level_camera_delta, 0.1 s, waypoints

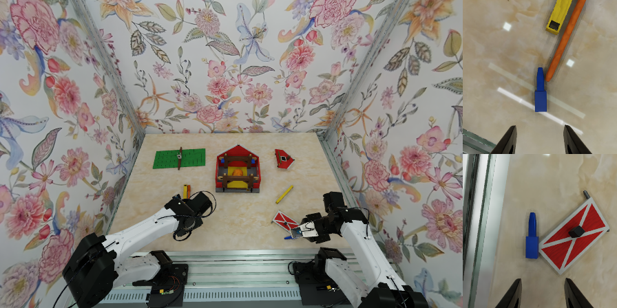R 303 804 274, -35 92 16, -21 -24 95, 40. L -172 806 300, -15 95 26, 86 0 51, 42. Camera 872, 1 76 65, 100 -1 0

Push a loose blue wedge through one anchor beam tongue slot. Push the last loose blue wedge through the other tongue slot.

R496498494499498502501 L500500499500500500499
